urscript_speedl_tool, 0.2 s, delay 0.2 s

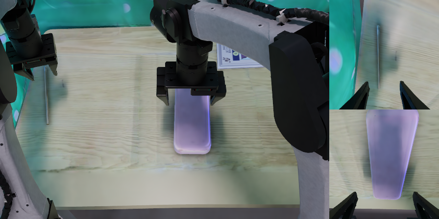R 26 605 418, -2 100 -1, 100 2 -2, 92. L -313 616 513, -3 100 1, 96 2 27, 51. Camera 690, -4 84 55, 100 4 0

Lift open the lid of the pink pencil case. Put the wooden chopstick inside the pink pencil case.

speedl(in_tool([0.000, 0.000, 0.000, 0.00, 0.00, 0.00]), a=5) # right
rq_move(0) # right
speedl(in_tool([0.000, 0.000, 0.000, 0.00, 0.01, -0.01]), a=5) # left
rq_move(116) # left
